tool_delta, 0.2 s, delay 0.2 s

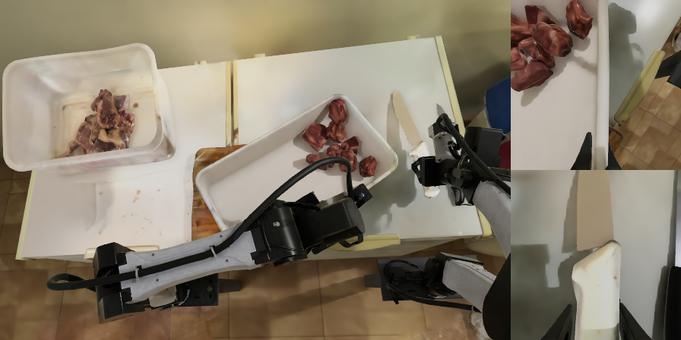R 303 848 278, -20 87 46, 98 17 11, 39. L 44 705 138, 30 87 38, 52 19 -83, 5. Camera 901, -13 94 32, 99 14 0

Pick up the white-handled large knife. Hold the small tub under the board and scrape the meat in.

R472494520506495502461 L536452521492513508495
